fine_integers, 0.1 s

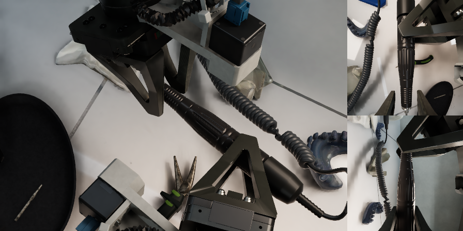R 206 -23 106, 96 23 -13, 14 -1 99, 22. L 228 60 106, -35 -47 -81, -94 22 28, 30. Camera -24 -77 753, 34 17 -93, 47 -88 1
20575,-2347,10609,12132,14683,13350,2241,22790,5987,10555,16502,-19165,1735,3005

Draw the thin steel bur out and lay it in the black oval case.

20574,-2347,10608,12131,14684,13348,0,23768,7198,10906,17833,-21420,1247,3028
